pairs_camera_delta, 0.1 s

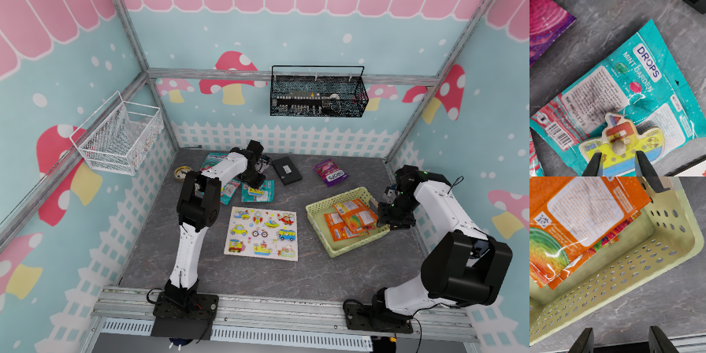R 422 173 760, -1 65 76, 97 18 -14, 43. L -41 39 965, 16 44 89, 82 45 -36, 25. Camera 833, 1 -64 -77

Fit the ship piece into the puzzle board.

R: position x=+0 y=+0 z=+0 grip=+1 | L: position x=-1 y=+12 z=+13 rotation rx=-1.5 ry=-1.0 rz=+0.8 grip=+1
